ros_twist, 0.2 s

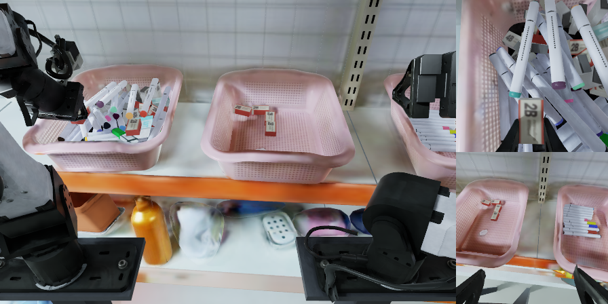R 108 -271 234, 84 3 -54, 3 -100 -1, 92. L 297 301 92, 63 -6 -77, -12 -99 -3, 23. Camera -246 -16 425, 78 2 -62, 1 -100 -2

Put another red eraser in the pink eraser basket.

right_twist: {linear: {x: 0.000, y: 0.000, z: 0.000}, angular: {x: 0.00, y: 0.00, z: 0.00}}
right_gripper: {position: 0.092}
left_twist: {linear: {x: -0.052, y: -0.135, z: 0.041}, angular: {x: -0.04, y: -0.12, z: 0.32}}
left_gripper: {position: 0.016}
